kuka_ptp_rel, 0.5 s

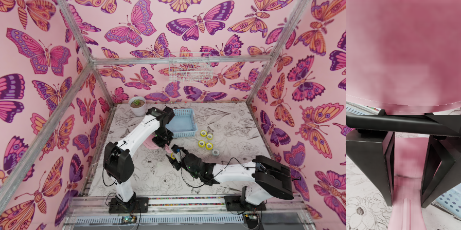R joints 68 90 39 32 22 1, 226 77 154, 68 66 -30, 72 -69 10, 56. L joints -32 103 97 -85 10 -77, 258 108 168, -11 -13 -98, 70 -71 2, 32. Camera -120 63 895, 64 0 -77, -1 -100 -1

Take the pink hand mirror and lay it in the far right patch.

R: PTP_REL {A1 -0.47, A2 1.64, A3 1.51, A4 0.19, A5 -0.45, A6 -0.16}
R: GRIP(55.6)
L: GRIP(0.0)
